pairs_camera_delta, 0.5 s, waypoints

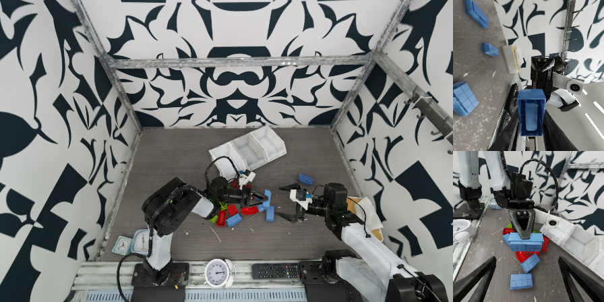R 199 185 755, -92 -8 37, 26 -85 45, 92. L 143 185 774, 99 11 -6, 0 -50 -87, 31. Camera 884, -1 -61 -79

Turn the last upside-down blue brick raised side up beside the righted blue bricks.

R: position x=-33 y=+0 z=+7 rotation rx=+0.4 ry=-0.9 rz=-0.3 grip=+1 | L: position x=+1 y=-2 z=-4 rotation rx=+1.4 ry=+0.7 rz=-0.3 grip=-11
